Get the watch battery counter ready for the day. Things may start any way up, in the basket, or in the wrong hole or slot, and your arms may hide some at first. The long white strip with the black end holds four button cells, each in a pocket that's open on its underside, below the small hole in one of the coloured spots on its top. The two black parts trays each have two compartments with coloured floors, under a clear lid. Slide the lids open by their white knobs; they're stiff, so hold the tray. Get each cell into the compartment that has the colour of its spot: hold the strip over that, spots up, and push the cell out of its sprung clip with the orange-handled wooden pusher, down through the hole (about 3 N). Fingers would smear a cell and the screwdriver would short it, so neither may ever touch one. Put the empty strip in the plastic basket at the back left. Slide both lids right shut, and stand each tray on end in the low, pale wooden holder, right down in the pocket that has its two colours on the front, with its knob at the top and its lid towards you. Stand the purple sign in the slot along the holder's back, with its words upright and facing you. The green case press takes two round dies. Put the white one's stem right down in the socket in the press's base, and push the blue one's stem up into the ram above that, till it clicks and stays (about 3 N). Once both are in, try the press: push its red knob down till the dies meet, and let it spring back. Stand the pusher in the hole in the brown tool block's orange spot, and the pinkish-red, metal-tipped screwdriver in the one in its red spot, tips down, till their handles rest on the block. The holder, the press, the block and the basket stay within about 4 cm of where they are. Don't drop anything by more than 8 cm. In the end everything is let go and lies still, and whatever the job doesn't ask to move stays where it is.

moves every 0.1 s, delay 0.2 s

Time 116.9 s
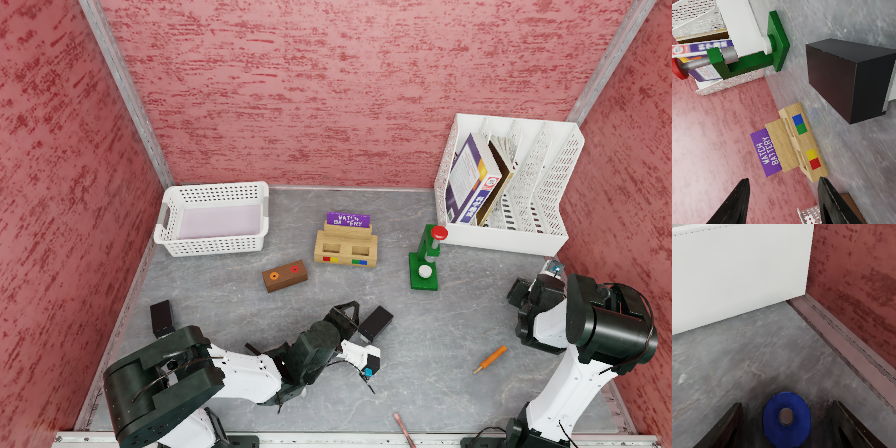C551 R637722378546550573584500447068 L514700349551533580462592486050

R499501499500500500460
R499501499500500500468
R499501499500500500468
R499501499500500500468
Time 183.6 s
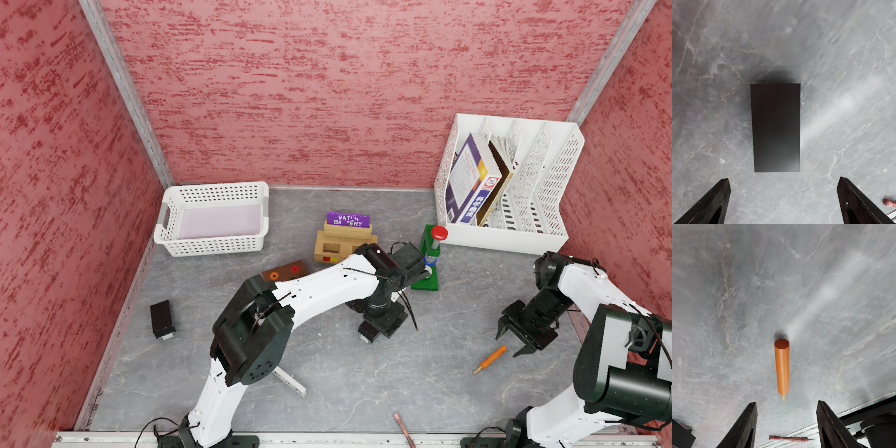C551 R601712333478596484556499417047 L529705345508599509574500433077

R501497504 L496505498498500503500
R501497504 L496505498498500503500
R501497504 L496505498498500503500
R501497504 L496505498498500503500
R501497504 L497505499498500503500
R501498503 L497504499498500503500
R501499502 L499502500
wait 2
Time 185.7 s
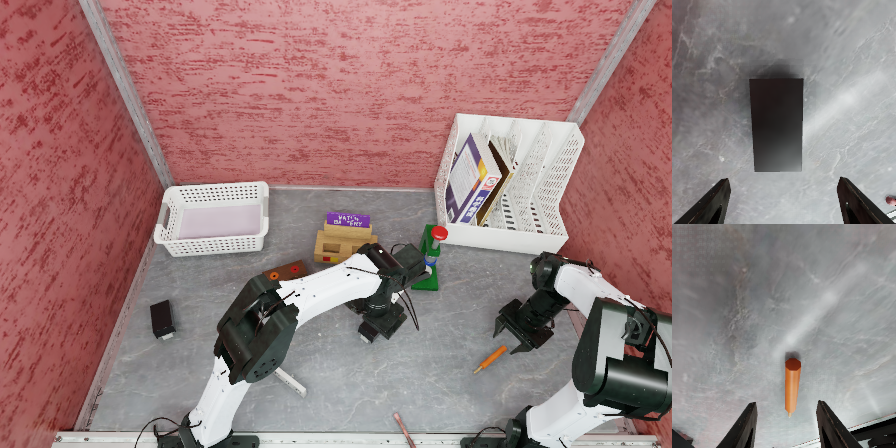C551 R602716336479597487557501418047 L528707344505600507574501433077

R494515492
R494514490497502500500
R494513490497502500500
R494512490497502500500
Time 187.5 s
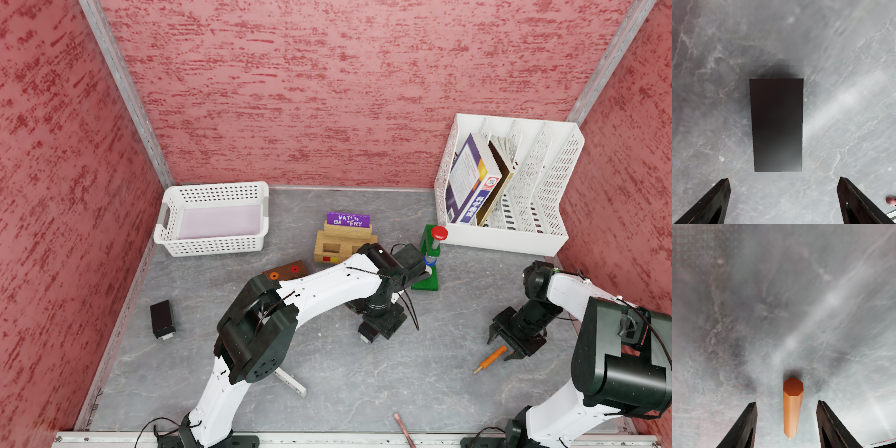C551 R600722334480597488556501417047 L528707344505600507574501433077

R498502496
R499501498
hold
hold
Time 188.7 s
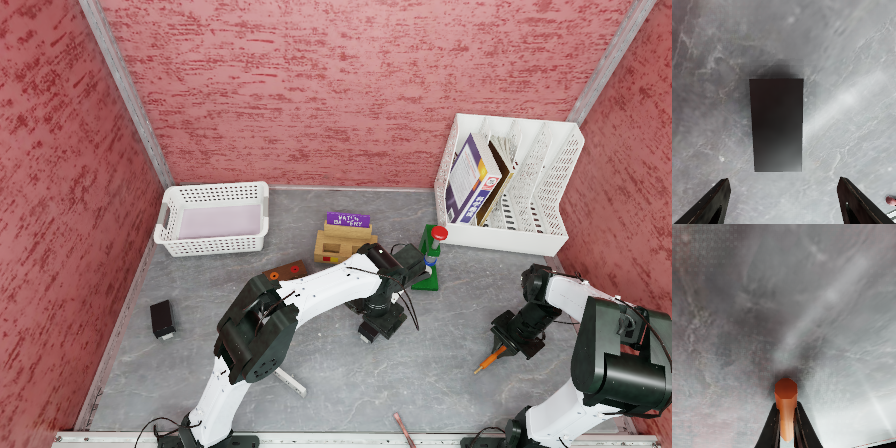C551 R599723333479597486556500417012 L528707344505600507574501433077

R500500499500500499489
hold
hold
hold
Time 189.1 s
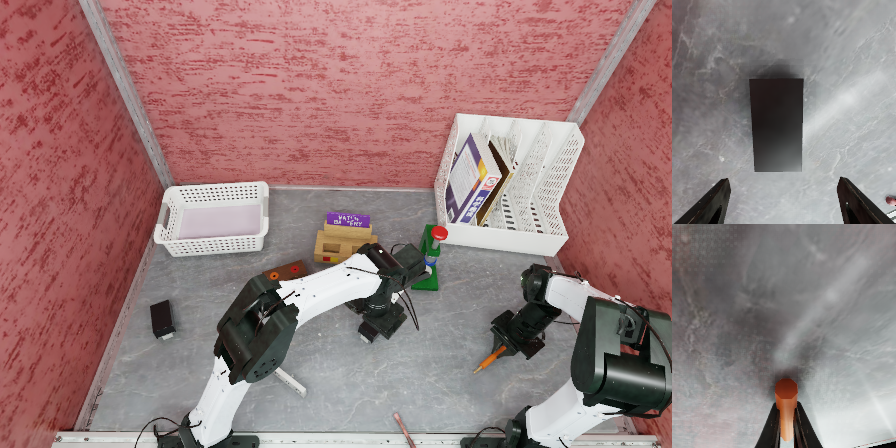C551 R599723333479597486555500417012 L528707344505600507574501433077

hold
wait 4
R498481497498503501490
R496462494497505501490
R498461507495513501490
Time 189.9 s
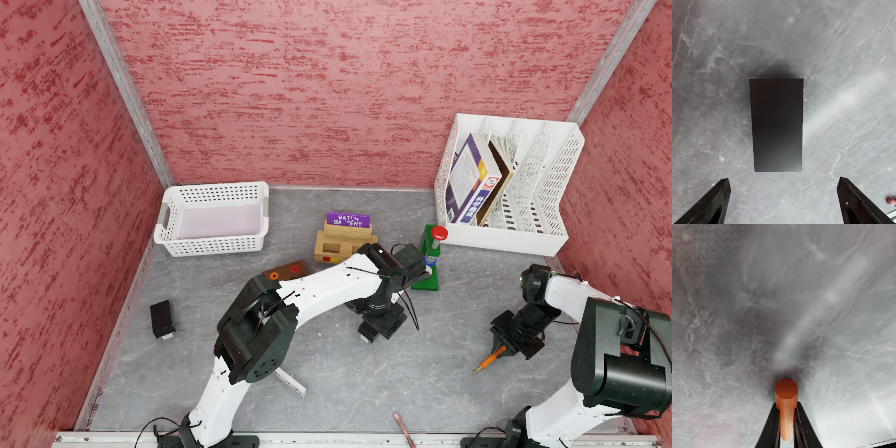C551 R599723333479597486555500417012 L528707344505600507574501433077

R501466524495520500490
R502481532494525501490
R501491532493528501490
R501494535495530501490
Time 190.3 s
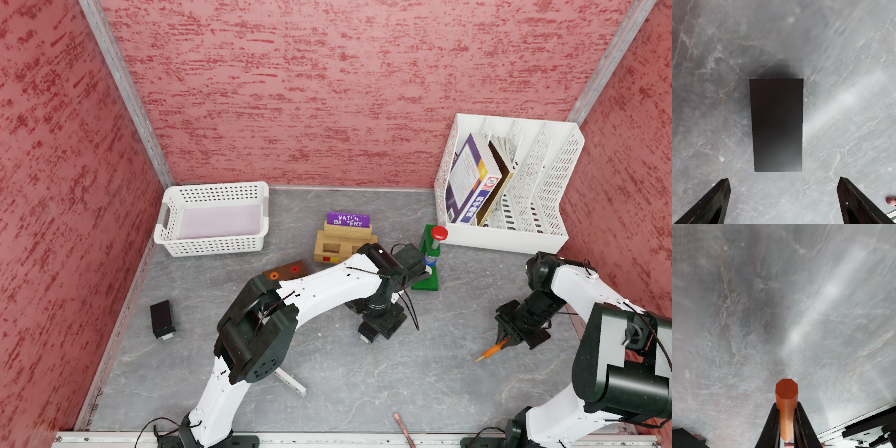C551 R599713336478597486546497411012 L528707344505600507574501433077

R502494540498531500490
R503494545499531499490
R503496547500531499490
R503499549502531499490
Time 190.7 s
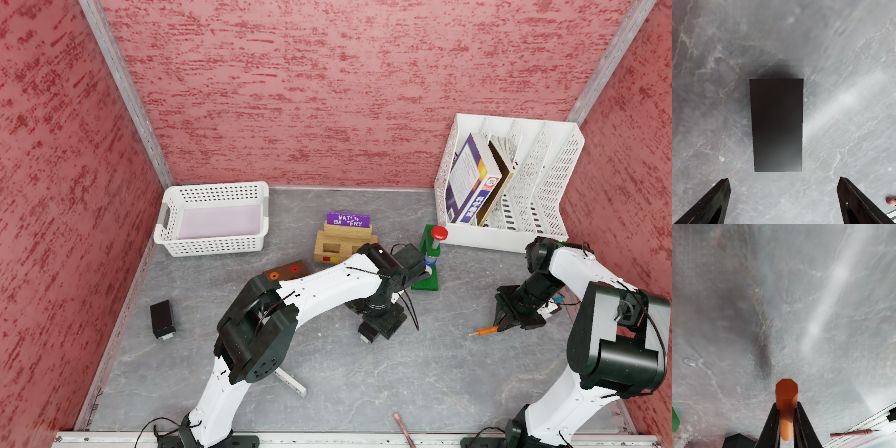C551 R600713346475596488520493402012 L528707344505600507574501433078

R503502550503532499490
R503504549505532499490
R503505550506532499490
R503504551507531499490
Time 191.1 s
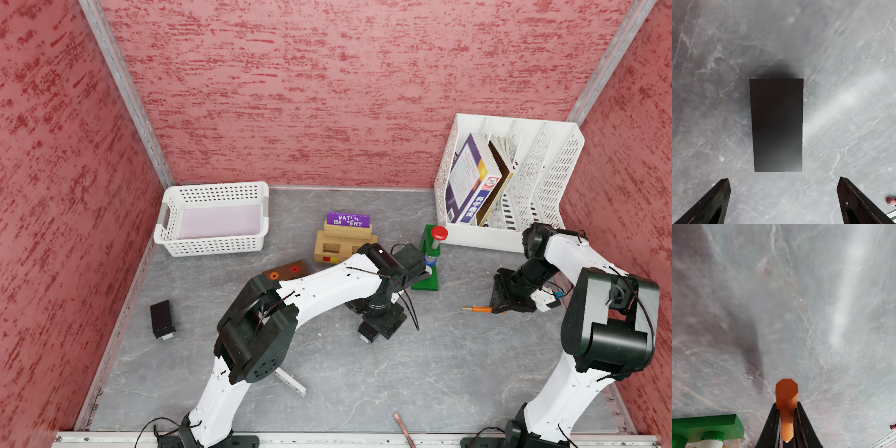C551 R601713359474597495491492401012 L528707344505600507574501433078

R504502550507529499490
R504500543507523499490
R504504535506518499490
R504507529505514500490
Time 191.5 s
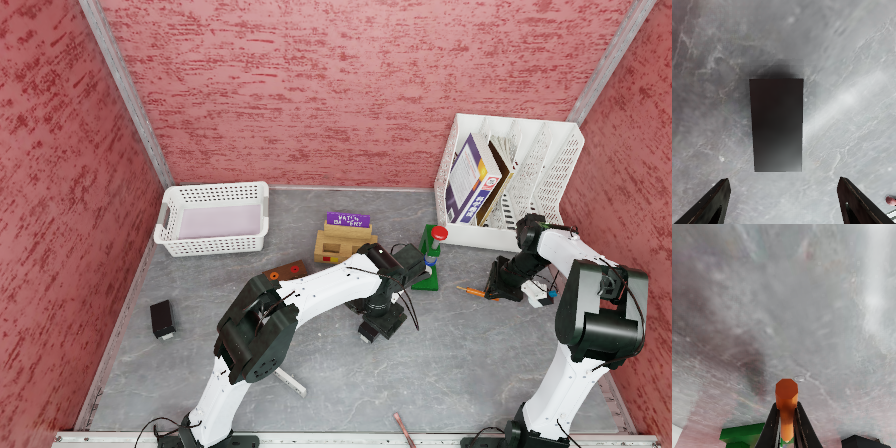C551 R602716370476597505465496407012 L528707344505600507574501433078

R504509527504511500490
R505508525504508500490
R504505523504506500490
R504503518504504499490
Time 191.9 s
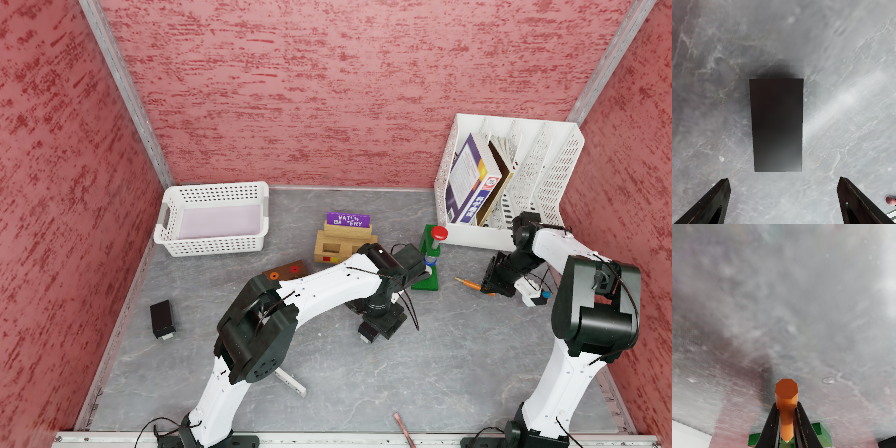C551 R602719375477597509453497412012 L528707344505600507574501433078

R503503514504503499490
R503505510504502499490
R502507506503501500490
R502507504
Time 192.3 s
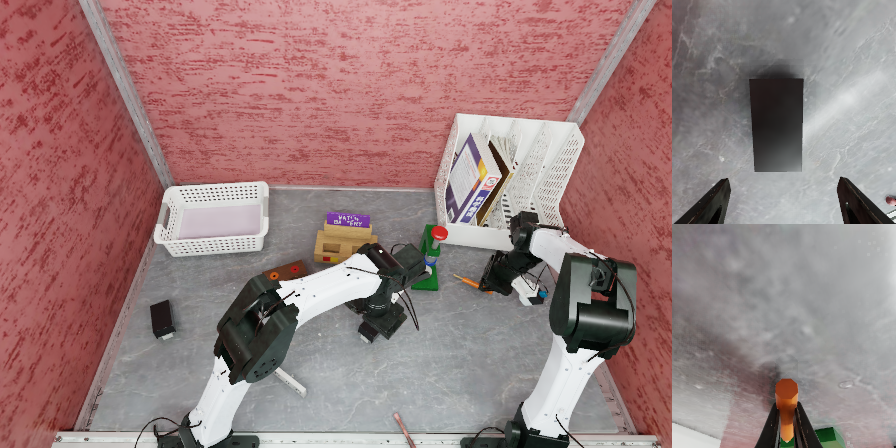C551 R602720377477597512450499414012 L528707344505600507574501433078

R503503506
R503500508
R503500508
R503500507
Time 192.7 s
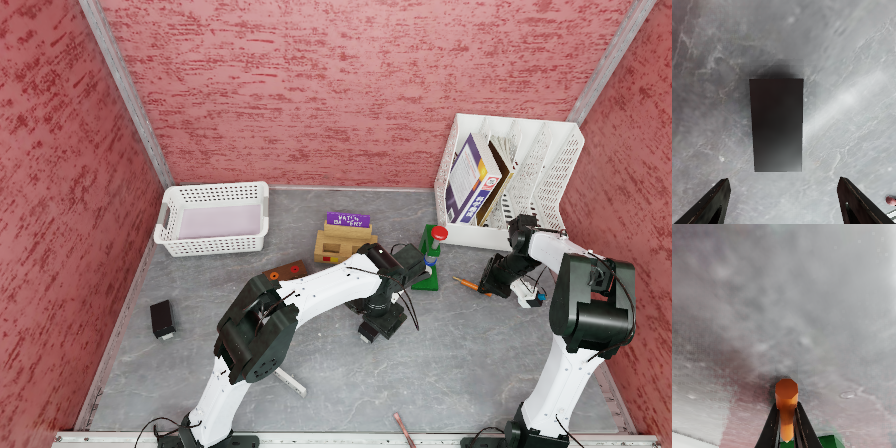C551 R602722377477597512449499414012 L528707344505600507574501433078

R503500507
R503500506
R503500506
R503500506
R503500506
R503500506
R503500506
R502500505
R502500505
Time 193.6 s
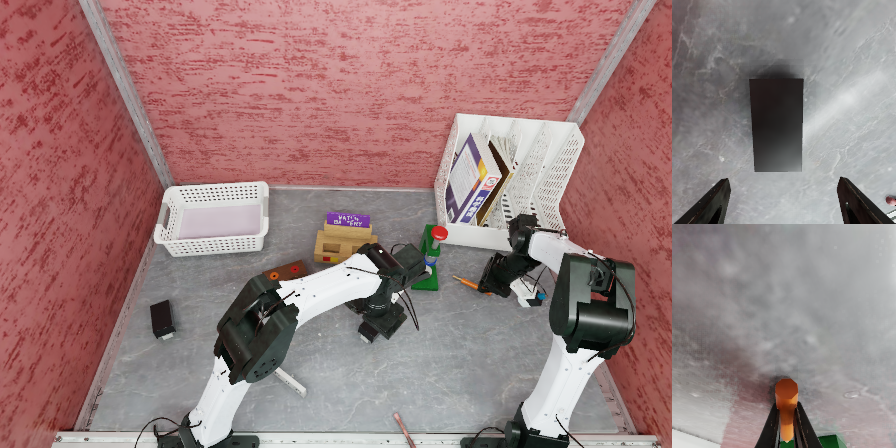C551 R602722377478597513449500414012 L528707344505600507574501433078

R501499504
R502499504
R501499504
R501499504
R501499504
R502499504
R502499504
R501499504
R501499504
R501498504
R501498504
R501499503
hold
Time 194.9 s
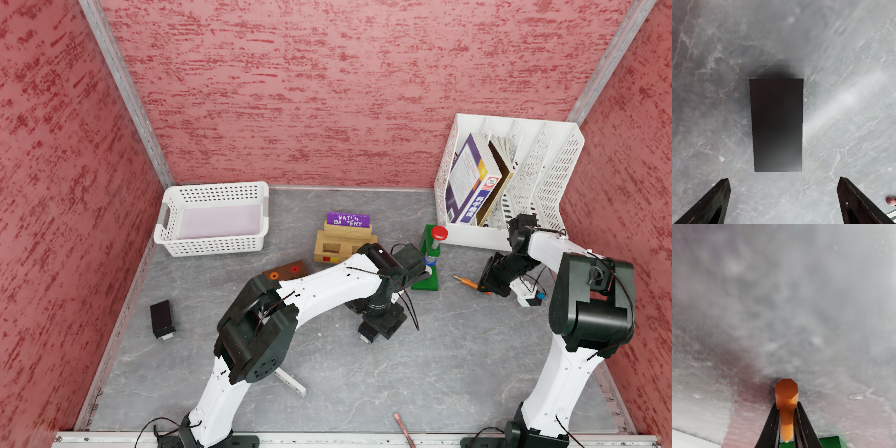C551 R602723378478597513449500414012 L528707344505600507574501433078

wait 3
R500499501500501500520
R500499501500501500520
R500499500500500500516
hold
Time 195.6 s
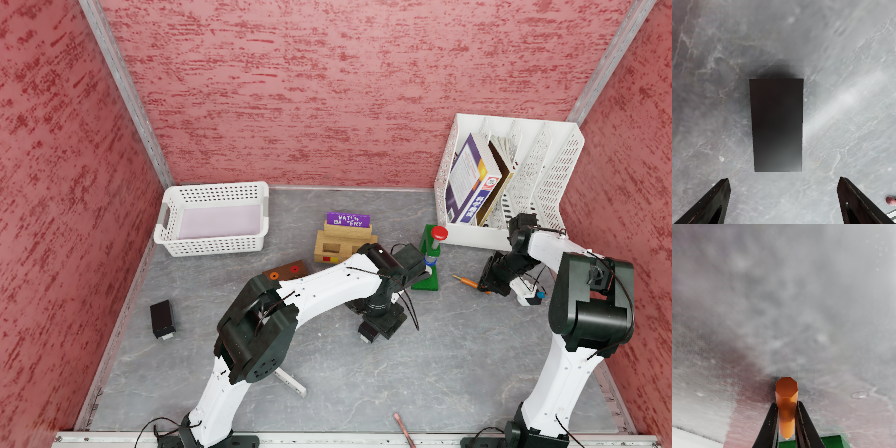C551 R602722379478596514449501414022 L528707344505600507574501433078

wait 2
R501491495 L501511504
R502483491 L503520508
R502481490 L502522508
R504475494 L500522505
R504472498 L498517501
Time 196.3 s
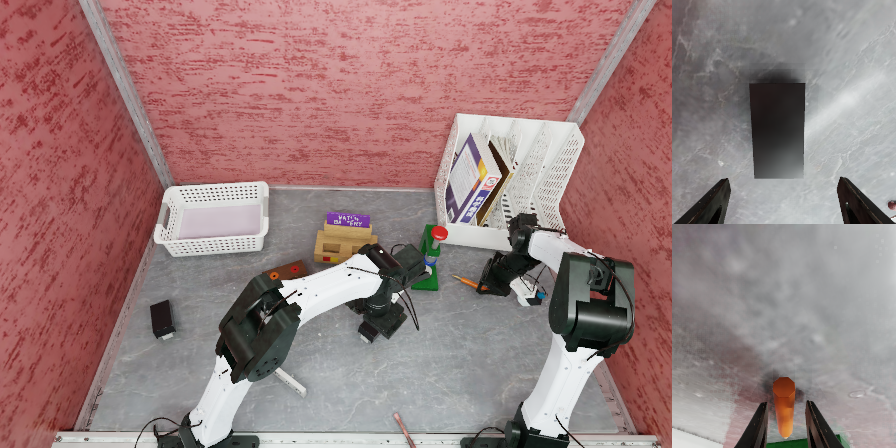C551 R602722378477597513449499414030 L528709345505600507575501433078

R504472501 L498515500
R503474499 L498513499
R502479497 L498511500
R501484495 L497511499
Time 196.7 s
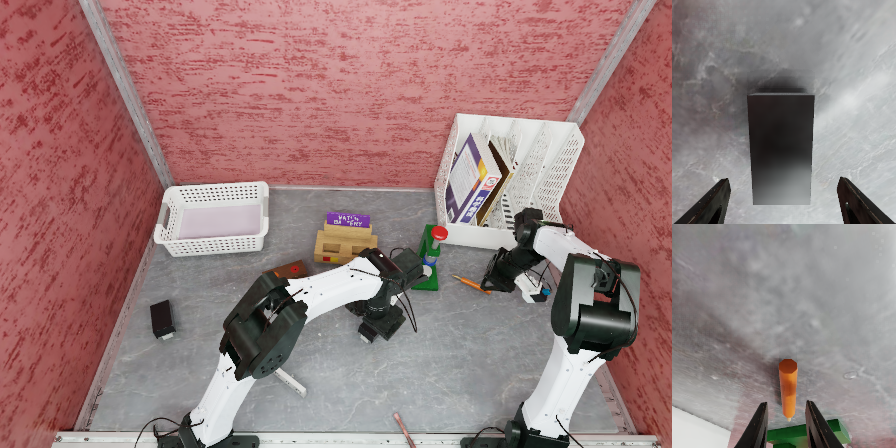C551 R603717379477597513448500415030 L528713346505600507575501433078

R501486495 L496513498
R501487496 L495514497
R501487497 L495514497
R501487498 L496513498
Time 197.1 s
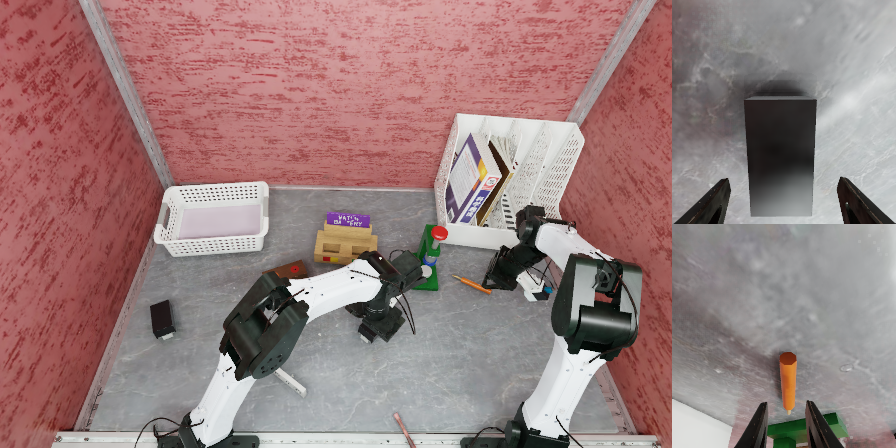C551 R604716378477597512448499415030 L528716346505600507575501433078

R501487498 L497510499
R501487498 L497507499
R501487498 L497505499
R501487498 L496505499
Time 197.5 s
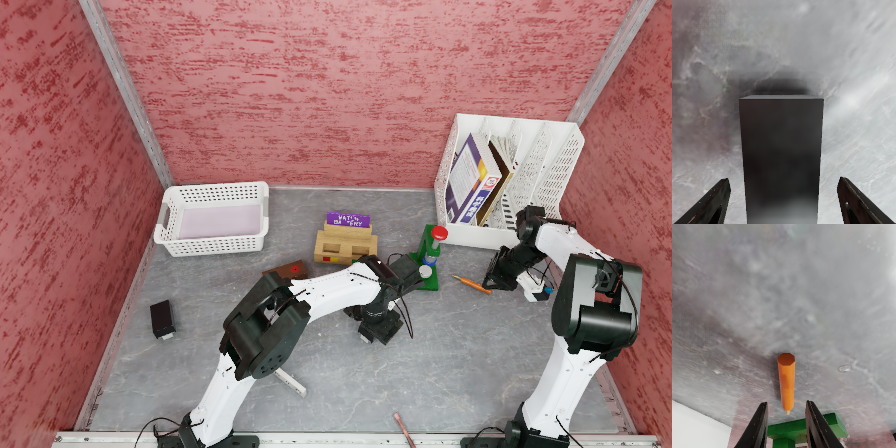C551 R604716378477597512448498415030 L528718346505600507575501433078

R501487498 L496505498
R500489498 L496505498
R500494499 L496505498
L496505498
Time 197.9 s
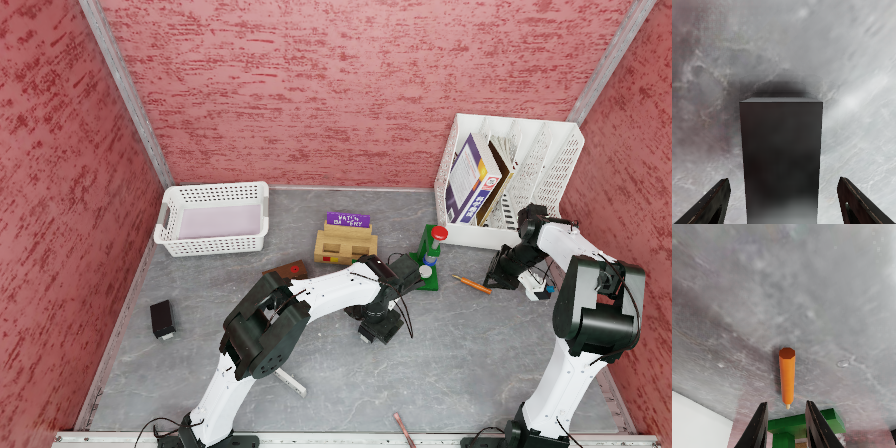C551 R604714378478597514449500414030 L528718346506600507575501433078

R500502499 L496505498
L496505498
L496505498
L497503499
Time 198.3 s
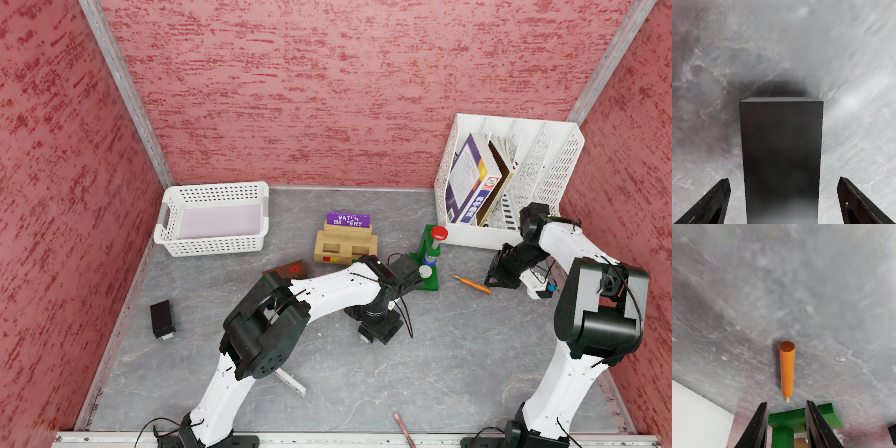C551 R604712378478596514449501414030 L528718346505600507575501433078

L499502499
hold
hold
hold
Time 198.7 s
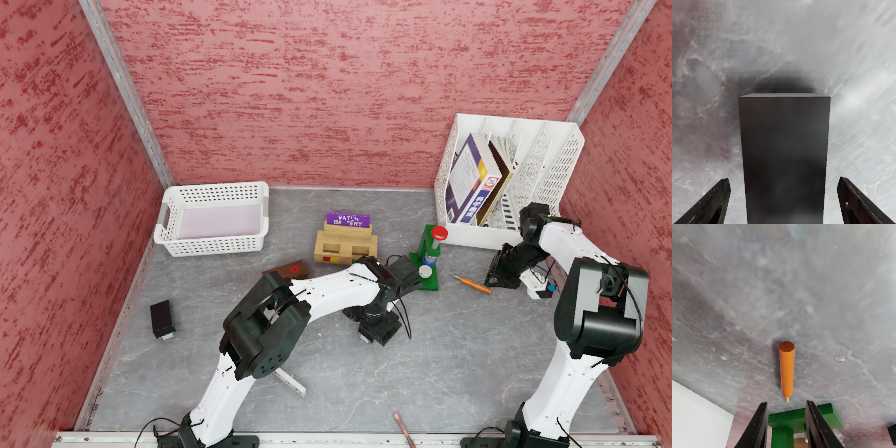C551 R604712378478596514449501414030 L527719346505600507574501433078

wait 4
L500500500500499500460
L500500500500499500460
L500500500500499500460
L500500500500500500460
L500500500500500500460
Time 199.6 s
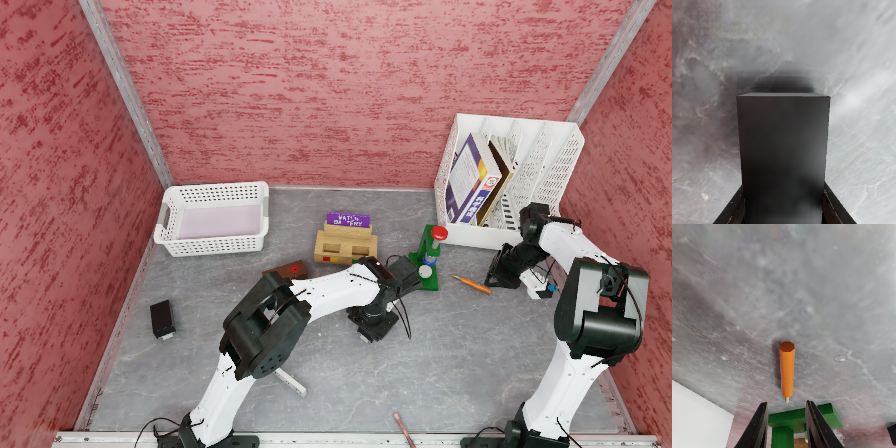C551 R604712378478596514449501414030 L527719346505600506574501433044

L500500500500500500460
hold
hold
hold
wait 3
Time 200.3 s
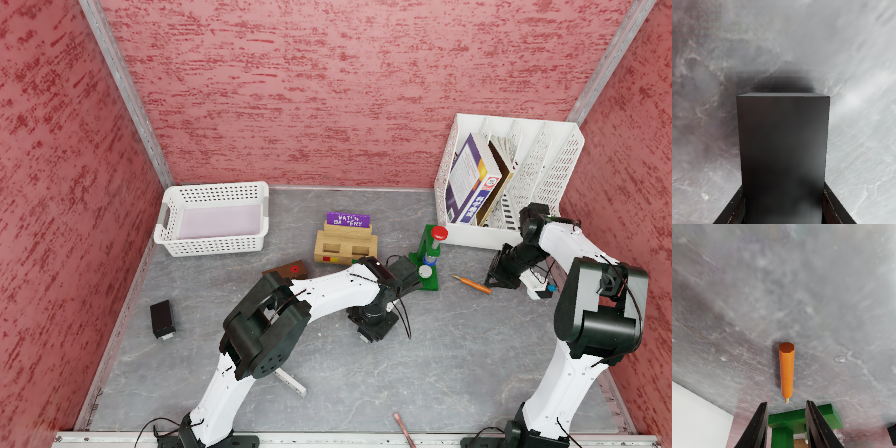C551 R604712378478596514449501414030 L527719346505600506574501433044

hold
R487496500503495503536 L500485502501501499490
R474492499507490506536 L499470504503502498490
R471490499508489507519 L500465505503503498490
R463487494511486509500 L504461515508508495490
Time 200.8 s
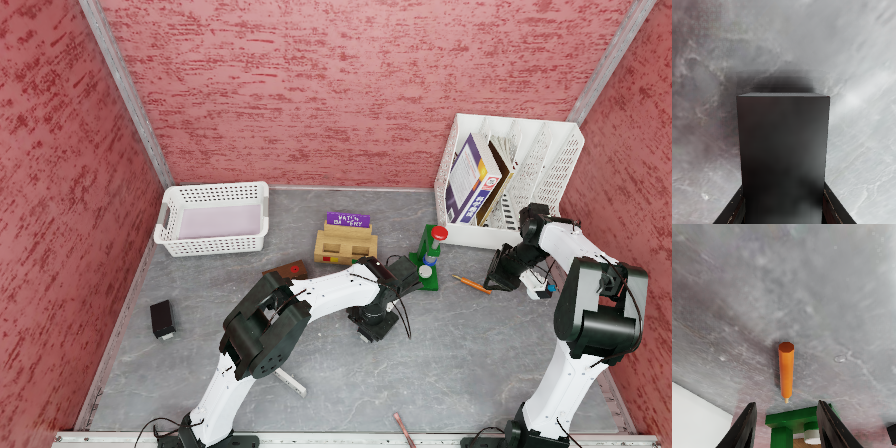C551 R603713378476596514450500413057 L527719345505600506574501433044

R459481493514484510500 L508459524513513491490
R455478490517482512500 L506462527518517489490
R452477489519481513500 L504465527520518487490
R464481494515486510500 L503472520517514490490
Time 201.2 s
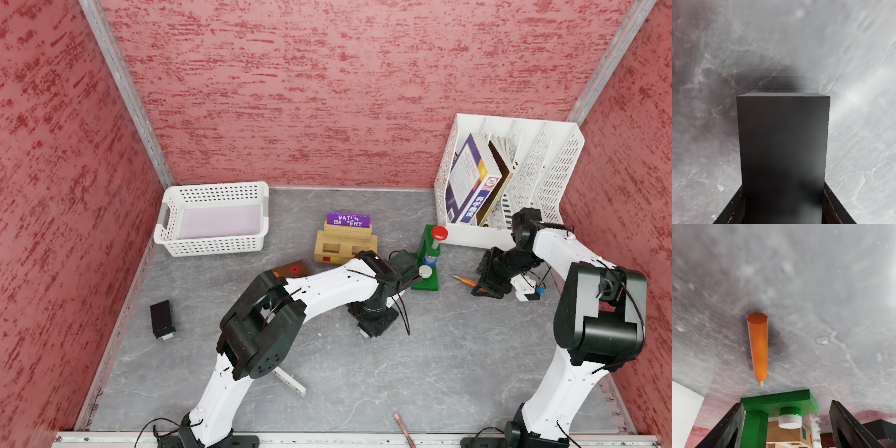C551 R593712375466593516461502408066 L527714348507599509569501428044

R464481494515486510500 L503476519518513488490
R461481494516484511500 L504478521519514486490
R467484493514487509500 L503479517516511488490
R463482492515486511500 L506474520518512485490
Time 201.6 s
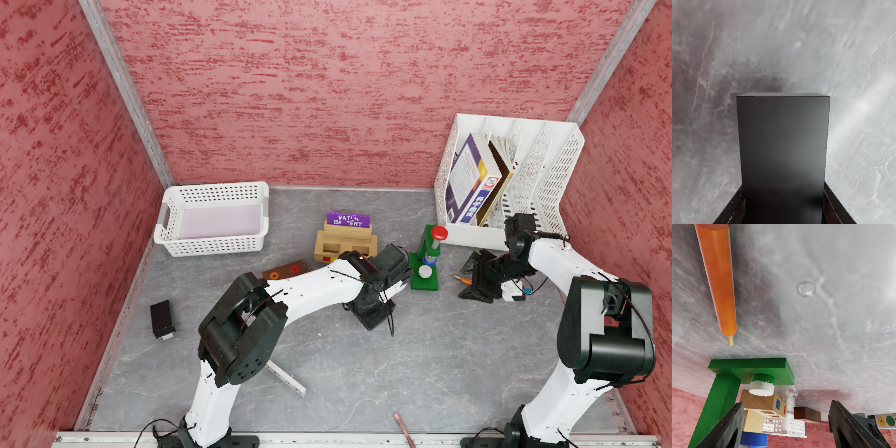C551 R583708372455587521474510404066 L525712351517597518559505419044

R460480493516485512500 L509473521521513482490
R467482495514487510500 L508475515517511484490
R462481494515486511500 L509473516518511482490
R459480494517485512500 L511470518520513479490
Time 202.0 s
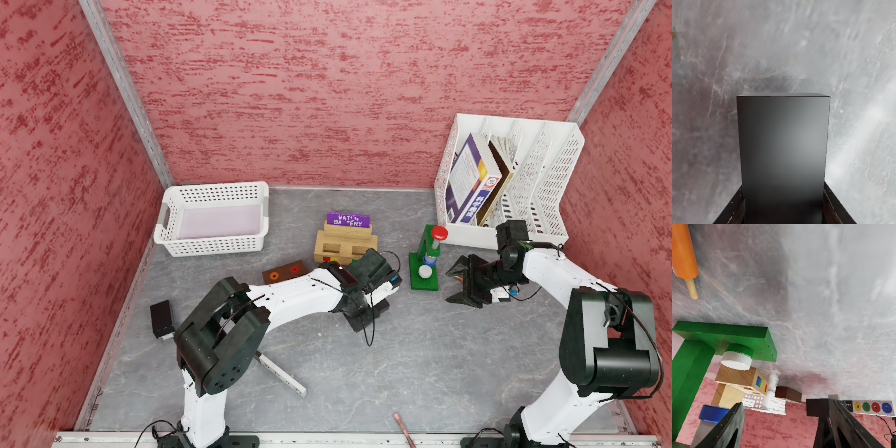C551 R572706368444580522485516402066 L521713353526593526551510414044

R465483493514487510500 L510471514517511482490
R462481494515486511500 L510469515519511481490
R460480495517485513500 L513466517521513478490
R466483494515487511500 L510469513518511481490
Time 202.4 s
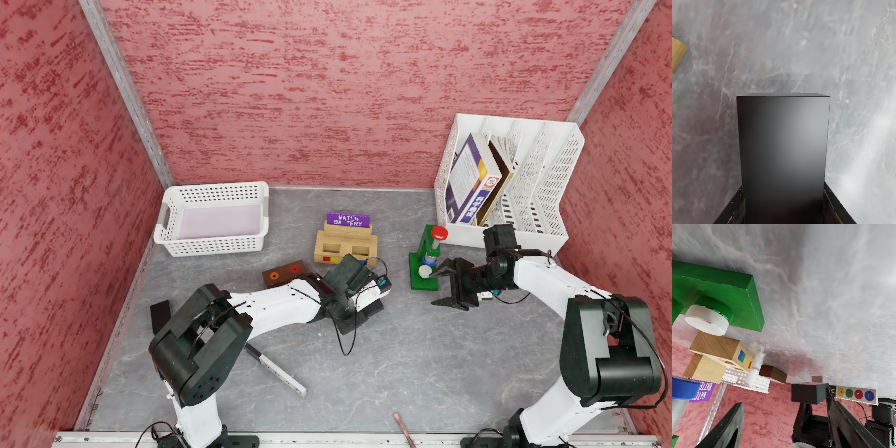C551 R562703366435573521496525403066 L519713354538587532544513411044

R462480492516486512500 L509467515519511481490
R460476493518485513500 L511464516522513479490
R466478493516487511500 L510465513520511481490
R462477492516486512500 L507464514522511481490
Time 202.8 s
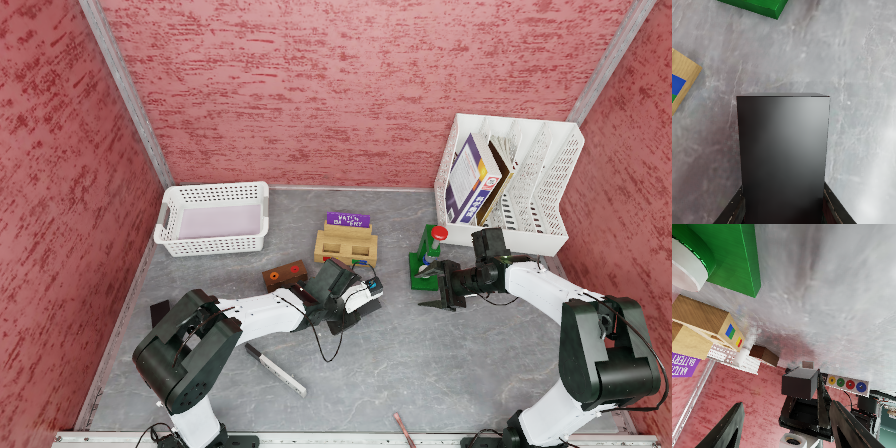C551 R553702364426565520504534406066 L517713355551578536538517409044

R460476491517485513500 L508461515524512480490
R465478491515487511500 L508462513522511482490
R465481488515486512500 L507462514523511483490
R468485488515487512500 L509460513524512483490
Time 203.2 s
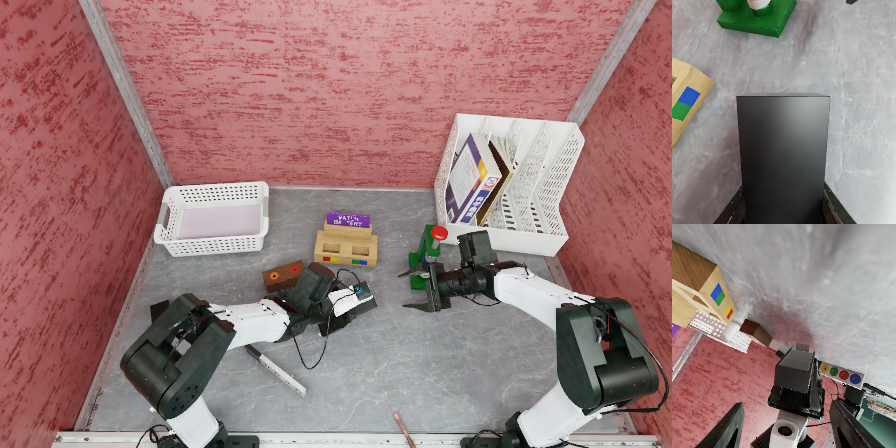C551 R542699361419556516513544411066 L514713356562568540534523409044

R469488486514487511500 L506462512523511483490
R477488490511490509500 L506464511525512482490
R487488495508494507500 L507466511527514481490
R493491498506497505500 L510471511529516481490
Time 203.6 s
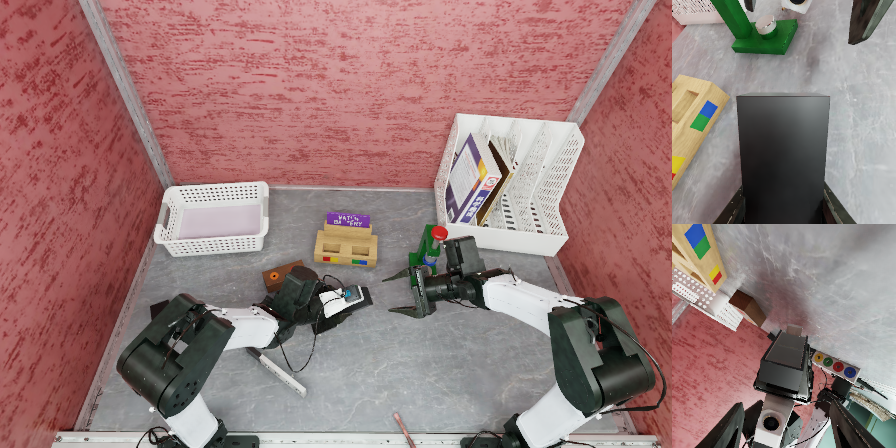C551 R533697358413549511520554418066 L512711358571556543530531410044

R495494497504497504500 L512474510530517481490
R495495496503498504500 L518472507528516483490
R495495495503498504500 L520470505526514486490
R496496495502498503500 L519468503523511488490
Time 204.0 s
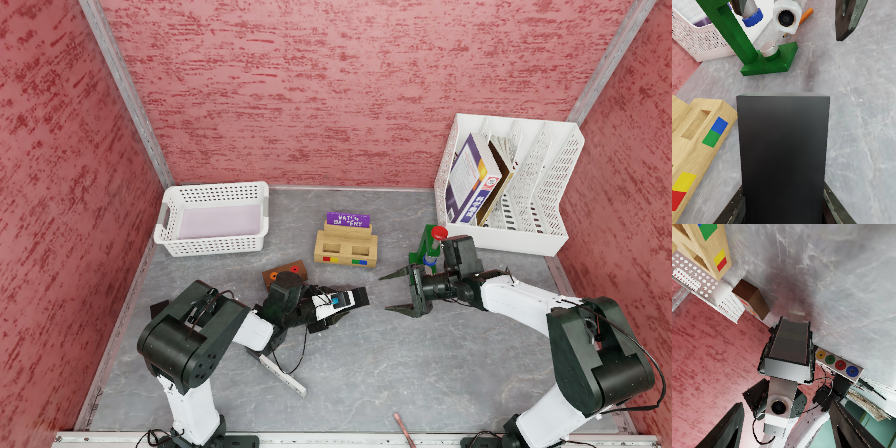C551 R532695358412546511520558421066 L512713360581540542525541412044

R496495495502498503500 L517471503520509490490
R496495495502498503500 L515476502518508491490
R496495496502498503500 L515479503516507492490
R496495495502498503500 L515480503515507492490
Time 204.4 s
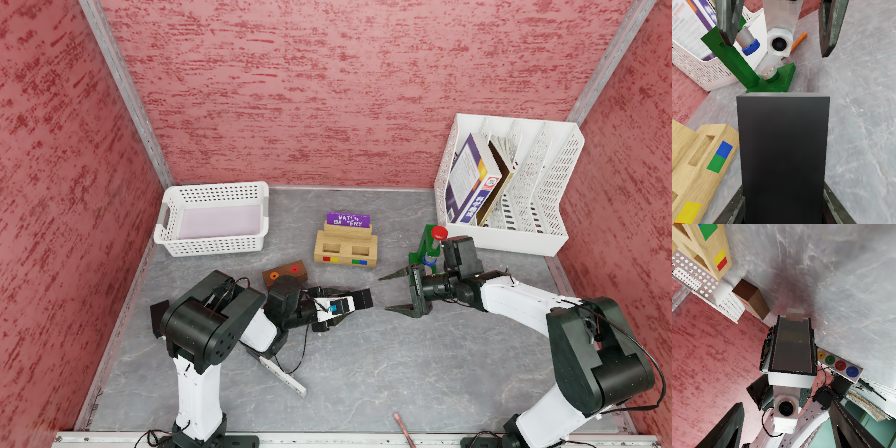C551 R532696358412546511520558421066 L515712360587528540522550416044

R496494495502498503500 L514478504514505493490
R496495495502498503500 L512476503513505493490
R496495495502498503500 L510475503511504494490
R496495495502498503500 L509477503510503495490
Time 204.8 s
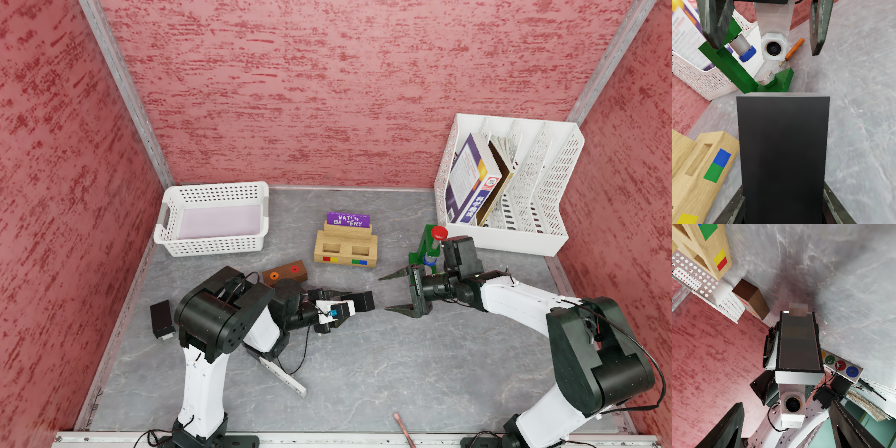C551 R532696358412546511520558421066 L516713360589524538520554418044

R496495495502498503500 L508479503509503495490
R496495495502498503500 L508479503508503495490
R496494496502498503500 L508480503508503495490
R496493498502498503500 L508481503508503496490
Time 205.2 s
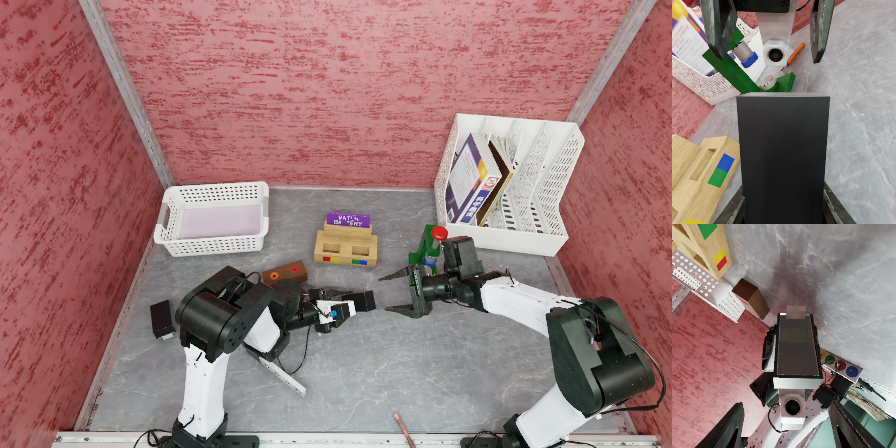C551 R532696358412545511520558421066 L517712360590522538520556420044

R498493499502499502500 L508481503508503496490
R499494500 L508481503507503496490
R499496499 L508481502507503496490
R499495500 L508481502507503496490
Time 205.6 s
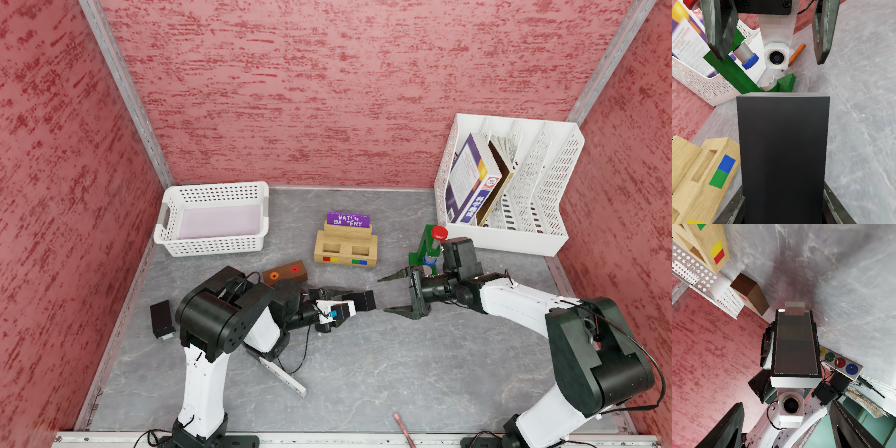C551 R531696357411544510520559422066 L517712360590522538520556420044

R499496500 L508481502507503496490
R499496499 L508481502507503496490
R499496499 L508481502507503496490
R499496499 L506482502507502496490
R499496499 L504486502505501497490
R499496499 L502490501504501498490
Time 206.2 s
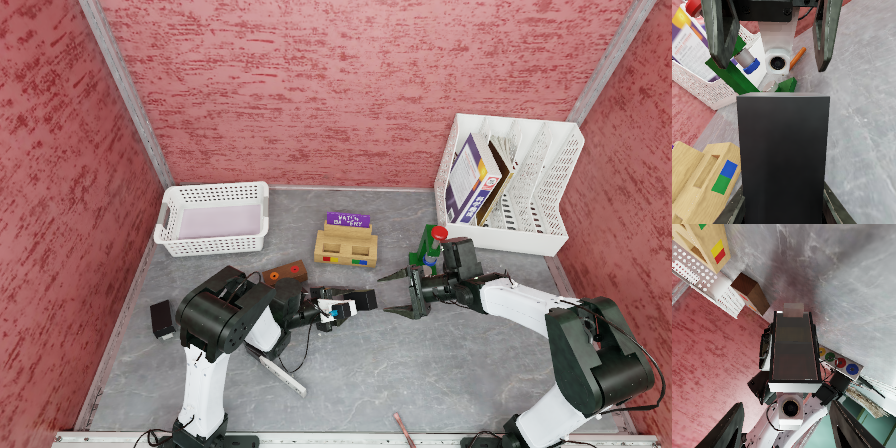C551 R531695357411544510520559422066 L518710361591520537520558421044

R499496499 L501492501503500498490
R499496499 L501493501502500498490
R500496499 L501493501
R500496500 L501495501
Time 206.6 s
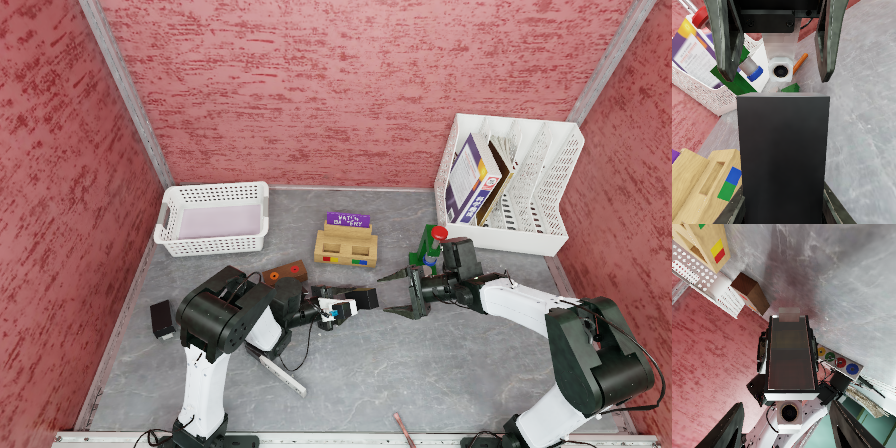C551 R531695357411544510520559422066 L518709361591518537520559422044

R500497500 L501495501
L501495501
L501495501
L501495501
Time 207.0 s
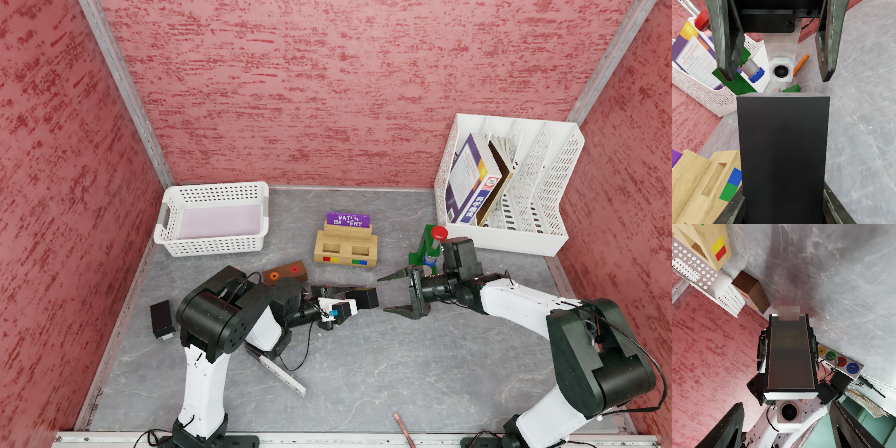C551 R531695357410543510520559422066 L519709361591517537520560422044

L501495501
L500495501
L500496501
L500496501
L500497501
L500497501
L500497501
R493503503500499500500 L500497501
R488506505499499501500 L500497501
R486508507 L500497501
R487511508 L500498501
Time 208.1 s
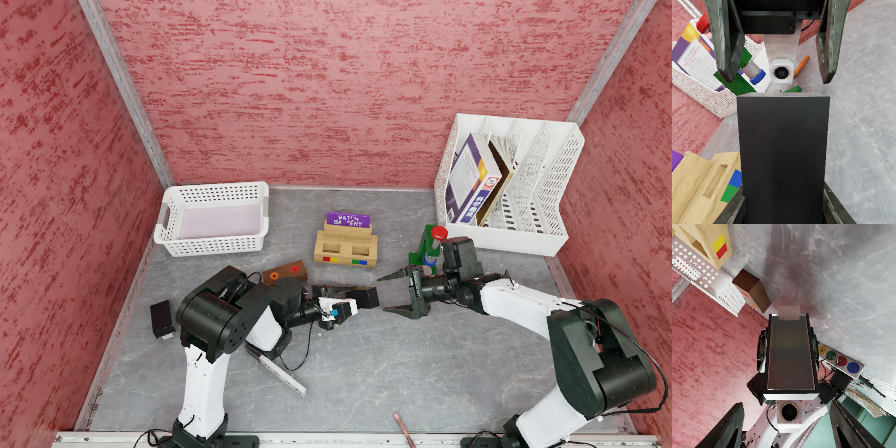C551 R530694357410543510520560423066 L519708361591517537520560423044

R488510508 L500498500
R489508508 L500498500
R493508508 L500498500
R494510508 L499498500
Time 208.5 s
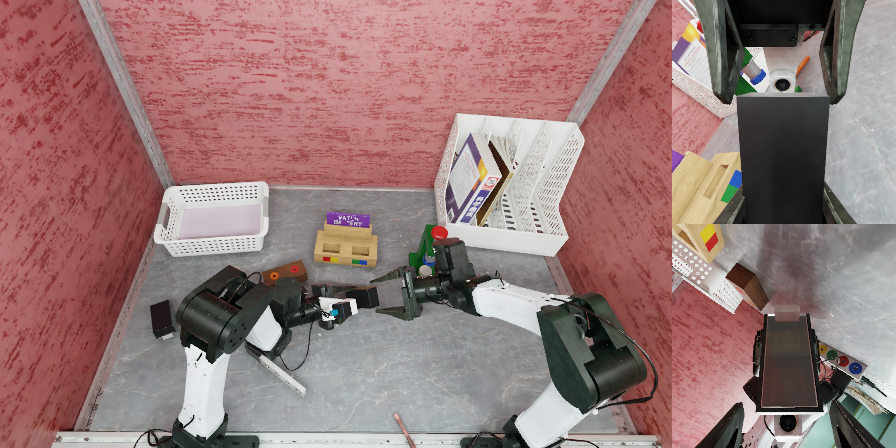C551 R526696357409541508521560422066 L519708361591517537521560423044

R495512507
R493514506499502498500
R494515505499502498500
R496515505499502497500
